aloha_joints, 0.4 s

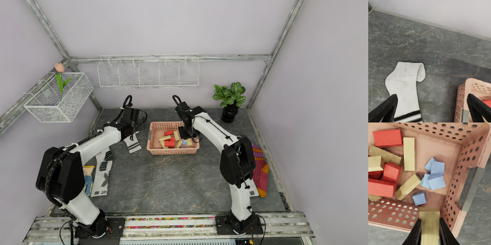R joints 30 117 107 -65 4 15, 396 -89 126, 23 6 -97, 24 -97 0, 24. L joints -18 103 75 -19 -21 -27, 479 211 143, 72 15 -68, 26 -96 6, 94. Camera -50 -63 790, 64 -1 -77, -2 -100 0
[-0.318, 1.792, 1.315, -0.332, -0.370, -0.465, 1.00, 0.529, 2.049, 1.861, -1.142, 0.071, 0.270, 0.26]

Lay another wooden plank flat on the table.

[-0.400, 1.963, 1.614, -0.652, -0.354, -0.614, 1.00, 0.502, 1.798, 1.599, -1.083, 0.089, 0.331, 0.00]
